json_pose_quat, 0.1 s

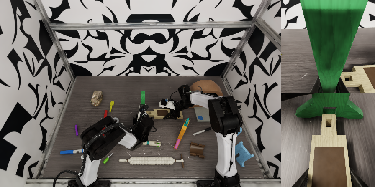R 407 -88 27, 0 70 -71, 100 0 -1, 60. L 383 51 78, 96 -1 -29, -2 -100 -2, 20. Camera -126 59 882, 63 0 -78, 0 -100 0
{"right": {"position": [0.407, -0.088, 0.027], "rotation": [0.271, -0.654, -0.653, -0.267], "gripper": 0.060}, "left": {"position": [0.383, 0.051, 0.078], "rotation": [0.001, -0.802, 0.014, -0.597], "gripper": 0.020}}

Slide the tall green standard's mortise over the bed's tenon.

{"right": {"position": [0.408, -0.088, 0.029], "rotation": [0.269, -0.653, -0.654, -0.270], "gripper": 0.046}, "left": {"position": [0.383, 0.053, 0.084], "rotation": [-0.003, -0.794, 0.004, -0.607], "gripper": 0.005}}
